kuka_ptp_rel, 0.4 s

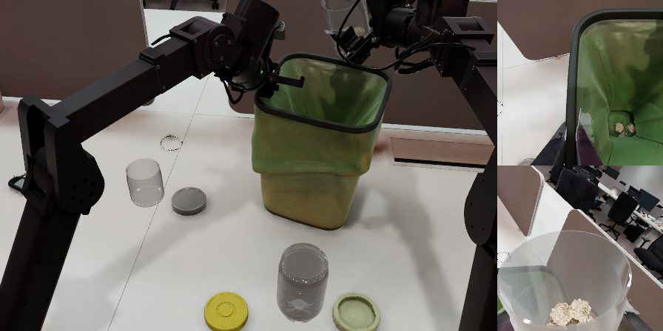R joints 7 105 111 -19 -32 -34, 533 -140 380, 74 64 -23, 67 -62 41, 70. L joints -36 123 131 -48 -19 -12, 495 1 268, 74 -18 -64, -25 -97 -2, 9. Camera -249 -62 701, 76 9 -64, 12 -99 0

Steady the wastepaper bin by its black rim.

R: PTP_REL {A1 -0.05, A2 -0.46, A3 -0.93, A4 0.60, A5 0.02, A6 -50.86}
R: GRIP(49.3)
L: PTP_REL {A1 0.00, A2 0.00, A3 0.03, A4 0.05, A5 -0.11, A6 0.03}
L: GRIP(0.0)
